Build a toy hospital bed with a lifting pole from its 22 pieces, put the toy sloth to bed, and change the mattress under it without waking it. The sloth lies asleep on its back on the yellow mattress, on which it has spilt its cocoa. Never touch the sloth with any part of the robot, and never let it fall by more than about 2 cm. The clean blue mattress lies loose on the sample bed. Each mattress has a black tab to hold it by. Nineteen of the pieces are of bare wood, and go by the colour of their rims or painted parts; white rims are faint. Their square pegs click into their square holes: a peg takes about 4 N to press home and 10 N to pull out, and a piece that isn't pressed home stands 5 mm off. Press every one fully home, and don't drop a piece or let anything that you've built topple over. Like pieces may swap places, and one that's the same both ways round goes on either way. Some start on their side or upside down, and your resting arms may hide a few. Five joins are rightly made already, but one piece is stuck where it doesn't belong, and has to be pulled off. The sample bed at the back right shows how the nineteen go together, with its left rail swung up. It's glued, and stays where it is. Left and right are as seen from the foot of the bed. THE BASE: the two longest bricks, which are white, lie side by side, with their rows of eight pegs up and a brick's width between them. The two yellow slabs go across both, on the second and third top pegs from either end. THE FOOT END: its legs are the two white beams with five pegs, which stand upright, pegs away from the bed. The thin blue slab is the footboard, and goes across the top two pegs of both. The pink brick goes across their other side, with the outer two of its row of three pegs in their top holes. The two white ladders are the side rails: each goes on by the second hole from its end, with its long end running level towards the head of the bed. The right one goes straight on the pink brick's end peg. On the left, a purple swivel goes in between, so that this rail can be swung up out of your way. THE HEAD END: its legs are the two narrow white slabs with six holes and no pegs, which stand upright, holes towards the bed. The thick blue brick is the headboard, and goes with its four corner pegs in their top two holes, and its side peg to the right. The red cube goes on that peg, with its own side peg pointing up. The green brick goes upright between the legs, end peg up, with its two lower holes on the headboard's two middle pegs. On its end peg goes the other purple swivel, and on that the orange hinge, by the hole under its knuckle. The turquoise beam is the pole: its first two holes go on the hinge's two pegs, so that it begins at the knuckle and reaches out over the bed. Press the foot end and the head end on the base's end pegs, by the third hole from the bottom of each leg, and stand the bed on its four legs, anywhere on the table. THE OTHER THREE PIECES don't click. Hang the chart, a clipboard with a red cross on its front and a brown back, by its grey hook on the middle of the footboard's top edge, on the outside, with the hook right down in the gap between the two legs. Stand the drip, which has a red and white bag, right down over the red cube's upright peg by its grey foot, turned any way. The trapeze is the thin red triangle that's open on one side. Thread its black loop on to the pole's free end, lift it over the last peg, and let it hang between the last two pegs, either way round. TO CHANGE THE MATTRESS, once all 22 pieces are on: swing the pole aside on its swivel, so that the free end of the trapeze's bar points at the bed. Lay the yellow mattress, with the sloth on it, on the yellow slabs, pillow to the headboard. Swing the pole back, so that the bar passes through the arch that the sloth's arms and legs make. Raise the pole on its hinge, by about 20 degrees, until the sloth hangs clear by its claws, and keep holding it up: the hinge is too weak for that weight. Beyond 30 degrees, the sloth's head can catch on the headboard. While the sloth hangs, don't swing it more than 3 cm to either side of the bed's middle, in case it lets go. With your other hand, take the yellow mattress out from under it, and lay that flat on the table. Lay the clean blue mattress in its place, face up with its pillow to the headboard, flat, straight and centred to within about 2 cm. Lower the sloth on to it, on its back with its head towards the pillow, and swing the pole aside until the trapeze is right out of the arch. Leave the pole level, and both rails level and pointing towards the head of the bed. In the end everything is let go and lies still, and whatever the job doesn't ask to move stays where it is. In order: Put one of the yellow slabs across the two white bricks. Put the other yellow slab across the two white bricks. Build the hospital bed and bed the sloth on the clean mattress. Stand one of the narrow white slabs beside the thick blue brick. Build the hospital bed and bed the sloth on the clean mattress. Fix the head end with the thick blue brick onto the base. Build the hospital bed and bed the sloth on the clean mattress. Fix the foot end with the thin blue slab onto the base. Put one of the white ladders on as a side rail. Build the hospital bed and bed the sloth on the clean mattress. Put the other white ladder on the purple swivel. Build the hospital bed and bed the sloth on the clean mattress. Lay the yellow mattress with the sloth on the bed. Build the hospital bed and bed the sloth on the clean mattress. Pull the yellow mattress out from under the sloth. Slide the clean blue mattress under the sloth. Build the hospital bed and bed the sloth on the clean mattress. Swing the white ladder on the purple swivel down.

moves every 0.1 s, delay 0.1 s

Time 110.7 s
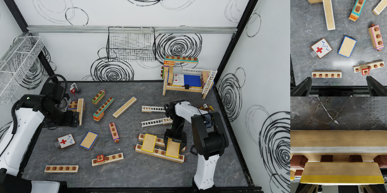C550 R538712339491587452597498477064 L413671353500597526600500500090

R500513509504499500490
R500513511505499500490
R500516513506499500490
R500519514507499500490
R501521516508499500490
R501523517508498500490
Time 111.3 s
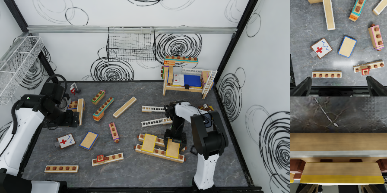C550 R538713339491587452597498477064 L413671353500597526600500500090

R501525518509498500490
R502528520509498499490
R502531522510498499490
R502533524511498499490
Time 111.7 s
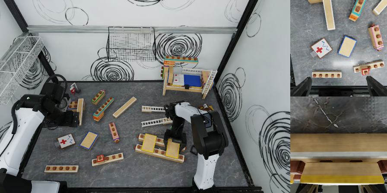C550 R538713339490587452597498476064 L413671353500597526600500500090

R502536526512497499490
R502537528513497499490
R502535527513497498490
R502535527513497498490
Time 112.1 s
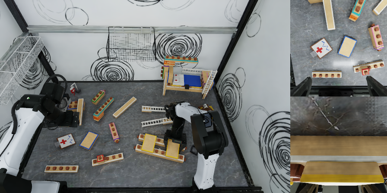C550 R538714339489587452597499477064 L413671353500597526600500500090

R502525520509498498490
R501516512505499499490
R500507504502500499490
R499498497498501500490
R499499498
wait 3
R500503501501500499490
R501505504502500499490
R501507505503499499490
R501510507504499498490
R501512509505499498490
R502514511506499498490
R502517513508498498490
R502519515509498497490
R503521516509498497490
R504523517510498496490
R504525519511497496490
R505528521513497495490
R505530523514497495490
R506532525515496495490
R506535527515496494490
R506537529516496494490
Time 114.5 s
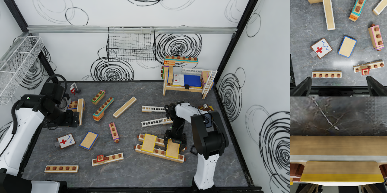C550 R538714339489588453597499477064 L413671353500597526600500500090

R506537528516496494490
R506537529516496494490
R504527522513497495490
R502517515509498497490
R501509506505499498490
R499500498501500499490
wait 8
R499501500502500499527
R499501500502500499527
R499501500502500500524
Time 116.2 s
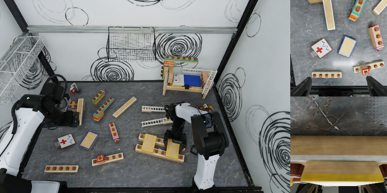C550 R538715339490588453597499477077 L413671353500597526600500500090

R500499503
R500499504
R501498504
R501498503
